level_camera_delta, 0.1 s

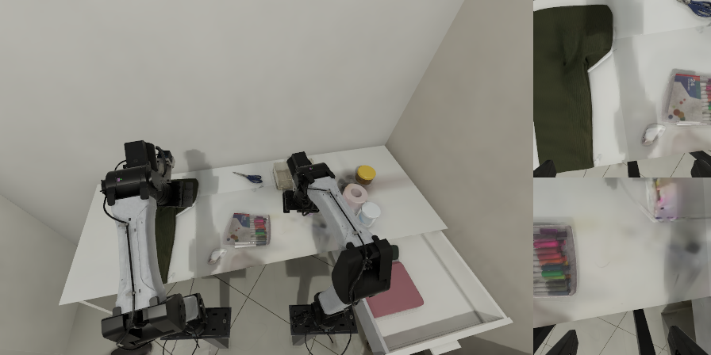R 118 685 427, -2 98 20, 100 2 3, 66. L -260 561 387, -4 88 48, 100 2 5, 95. Camera 883, 1 77 64, 100 -2 0

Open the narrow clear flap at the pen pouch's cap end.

R480524505494505499492
